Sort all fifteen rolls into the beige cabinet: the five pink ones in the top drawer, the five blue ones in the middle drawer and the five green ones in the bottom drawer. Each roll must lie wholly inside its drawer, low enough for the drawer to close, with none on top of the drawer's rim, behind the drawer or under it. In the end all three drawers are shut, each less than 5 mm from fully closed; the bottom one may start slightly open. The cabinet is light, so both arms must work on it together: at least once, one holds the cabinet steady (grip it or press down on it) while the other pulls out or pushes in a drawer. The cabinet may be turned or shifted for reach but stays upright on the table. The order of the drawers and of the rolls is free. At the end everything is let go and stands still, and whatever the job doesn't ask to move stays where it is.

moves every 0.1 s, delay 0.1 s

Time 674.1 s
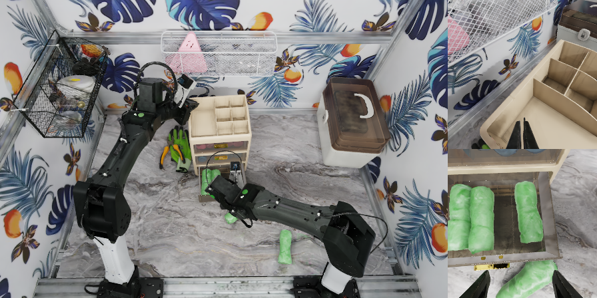C556 R513711346502582557600496502063 L477664407564544563569504427005

R523489474501506502500 L497526495490499502500
R524490474501507502500 L497526495490499502500
R527495473501508502500 L497526496490499502500
R534499465500509501500 L497526495490499502500
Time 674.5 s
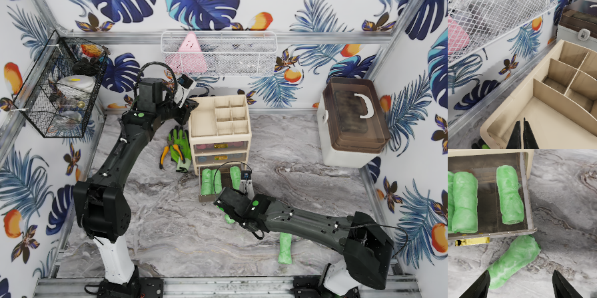C556 R520711338504581558600497497063 L477664407564544563569504427005

R527496473500507501500 L497526495490499502500
R527495475501507501500 L497526495490499502500
R529497473501507501500 L497526496490499502500
R535500466501507500500 L497526495490499502500
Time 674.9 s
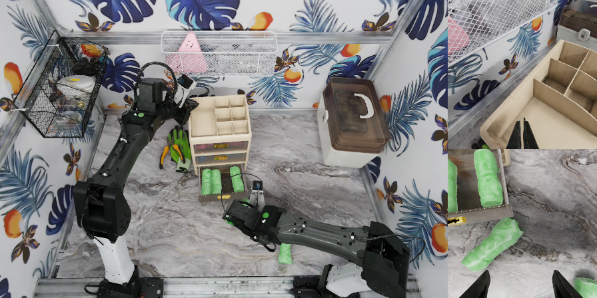C556 R528711330507581558600498492063 L477664407564544563569504427005

R528498474500506500500 L497526496490499502500
R529497475501507500500 L497526496490499502500
R531497473501507500500 L497526496490499502500
R538499466500506499500 L497526496490499502500
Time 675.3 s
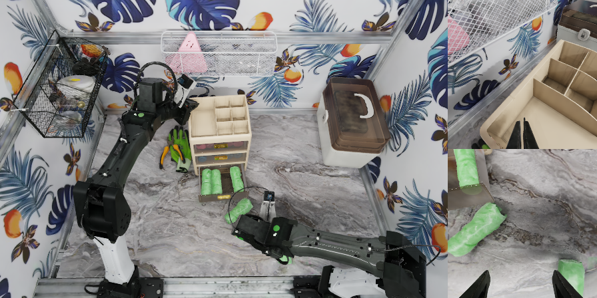C556 R535712322508581557599498488063 L477664407564544563569504427005

R531497475500505499500 L497526496490499502500
R532497476500506499500 L497526496490499502500
R531499477500505498500 L497526496490498502500
R532499475500504498500 L497526496490498502500
